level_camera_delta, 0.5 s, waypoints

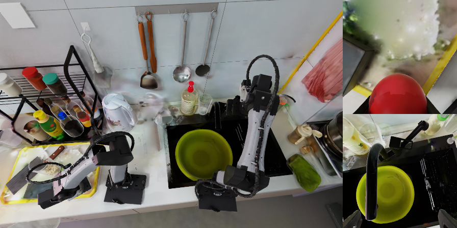R 302 629 444, 5 87 49, 100 0 -10, 93. L -423 895 178, -20 94 27, 83 1 55, 51. Camera 957, 1 83 56, 100 -1 0

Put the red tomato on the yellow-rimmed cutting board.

R500500500 L504520506505501499496
